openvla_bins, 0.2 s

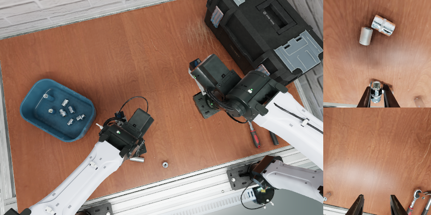R 129 -22 622, -12 0 99, 87 -49 10, 40. L -106 142 706, -4 26 96, 96 -25 11, 14. Camera 768, 0 -21 -98

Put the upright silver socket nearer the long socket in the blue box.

128 128 128 128 128 128 119 111 104 104 138 131 114 0
